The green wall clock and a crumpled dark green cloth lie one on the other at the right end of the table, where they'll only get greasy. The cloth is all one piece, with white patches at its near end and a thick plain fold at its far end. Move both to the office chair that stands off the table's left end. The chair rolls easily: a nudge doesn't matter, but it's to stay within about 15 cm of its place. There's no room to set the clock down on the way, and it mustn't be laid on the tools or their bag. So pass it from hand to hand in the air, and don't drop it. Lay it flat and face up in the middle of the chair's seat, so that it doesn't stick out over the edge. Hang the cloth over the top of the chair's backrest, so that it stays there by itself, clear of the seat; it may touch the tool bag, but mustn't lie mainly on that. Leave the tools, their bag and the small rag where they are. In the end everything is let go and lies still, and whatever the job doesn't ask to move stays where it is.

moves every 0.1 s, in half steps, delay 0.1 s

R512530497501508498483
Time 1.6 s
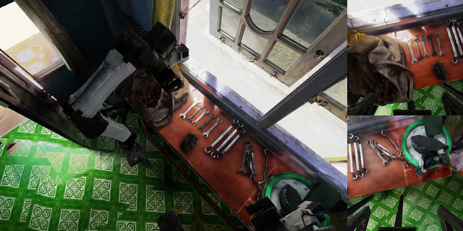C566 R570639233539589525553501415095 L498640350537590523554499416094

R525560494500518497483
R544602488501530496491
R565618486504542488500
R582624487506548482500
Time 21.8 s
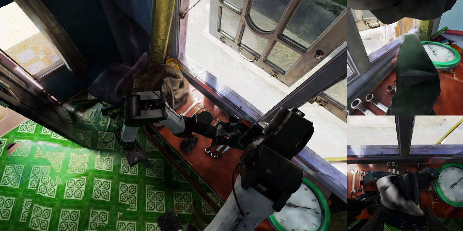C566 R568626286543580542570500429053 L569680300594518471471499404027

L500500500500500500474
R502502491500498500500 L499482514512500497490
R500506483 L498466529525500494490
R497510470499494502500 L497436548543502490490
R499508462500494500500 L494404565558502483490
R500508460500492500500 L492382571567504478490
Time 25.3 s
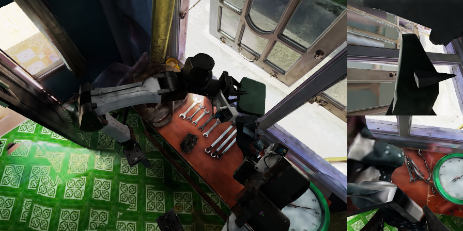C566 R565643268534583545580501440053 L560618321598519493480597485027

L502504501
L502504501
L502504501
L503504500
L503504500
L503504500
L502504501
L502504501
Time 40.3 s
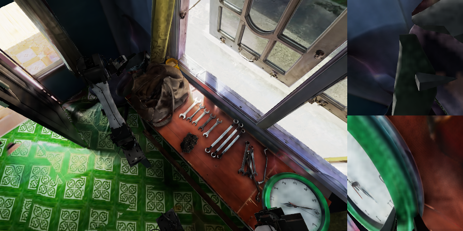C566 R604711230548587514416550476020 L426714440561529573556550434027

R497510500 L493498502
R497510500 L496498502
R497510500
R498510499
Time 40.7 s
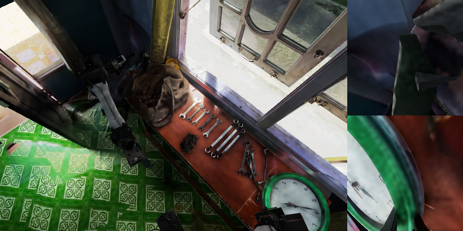C566 R604711230548587514416550476020 L424714440561528574557549434027

R498510499
R498510499
R497510500
R497510500
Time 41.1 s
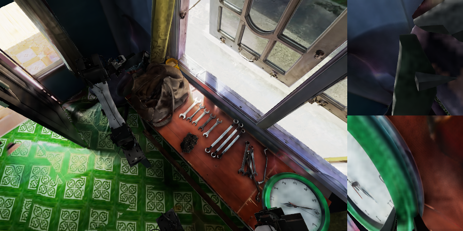C566 R604711230548587514416550476020 L424714440561528574557549434027

R497510500
R498510499
R498510499 L503500500500500500540
R498510499 L503500500500500500540
R497510500 L501500498500500500535
R497510500
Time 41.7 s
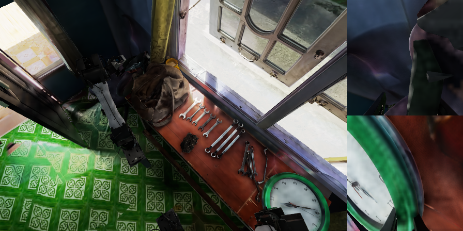C566 R604711230548587514417550476020 L424714440561528574557550435065

R497510500
R496510499
R498510499
R497510500
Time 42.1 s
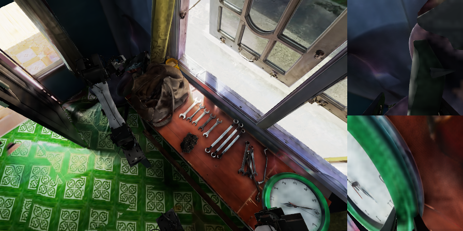C566 R604711230548587514417550476020 L424714440561528574557550435068

R497502498 L492498491
R497492498 L482496481
R495478496 L466490469
R497462498 L455484456
R495450496 L453472452
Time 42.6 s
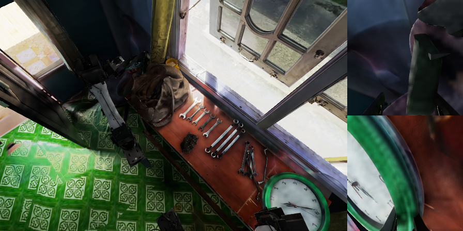C566 R604711230547587514416549476020 L420715437560528575559548435068

R496438495 L455458454503504502500
R495428494 L456444455506506505500
R499420494 L456436455506508505500
R505418496500502493490 L461440458505508504500
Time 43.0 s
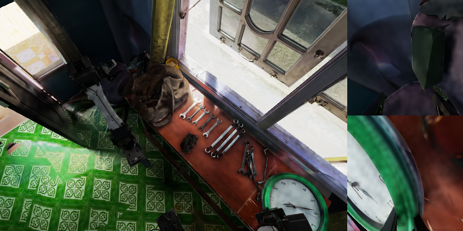C566 R602708229543590513414545476020 L411713430559529576560547435068

R511418498503502490490 L466442465506508502500
R518420499504502485490 L481446476506508502500
R524422501503502482490 L490450483506508502500
R530426503503502480490 L499454492506508502500
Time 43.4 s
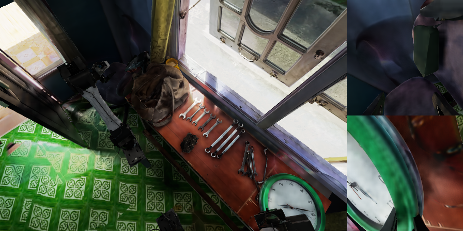C566 R598705228538592512412540475020 L404710425559529575560547435068

R535428504504502478490 L502456497508506503500
R538430503504502478490 L503458500508506503500
R538430503504500478490 L502458501508504503500
R538430503504500478490 L502460501508504503500
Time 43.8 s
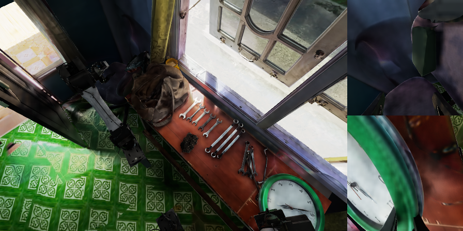C566 R597705228537592512411539475020 L404710424560529574559546434068

R538430503504502478490 L500458503508504503500
R539434504505502476490 L500464503508504503500
R544440508505500474490 L500476503506502502500
R553446510506500472490 L500492500
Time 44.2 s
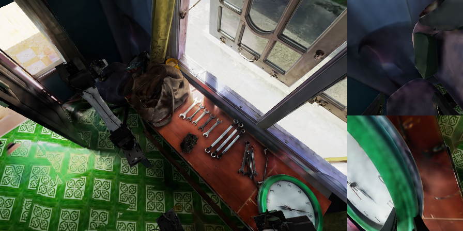C566 R595703227534593511410536475020 L404705424561528574558549435068

R558452513504500471490
R560454513504500471490 L500506500
R554460511506500472490 L500506500
R546470512505500476490 L500506500
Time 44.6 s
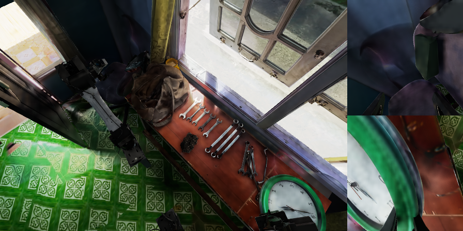C566 R596700227536593511411538476020 L404704424561527574557550435068

R537478510504500481490 L500506500
R531486508504500485490 L500506500
R522490507504500488490 L501506498
R518494506502500491490 L501506498
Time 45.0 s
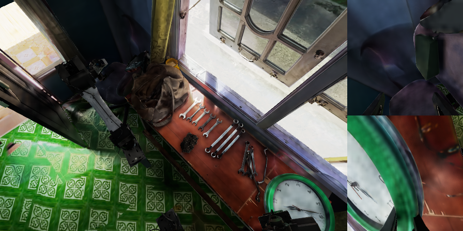C566 R600697228542590512413544476020 L404703424561527575557551435068

R512496504502500494490 L501506498
R506500502 L501506498
L501506498
R499504502 L501506498
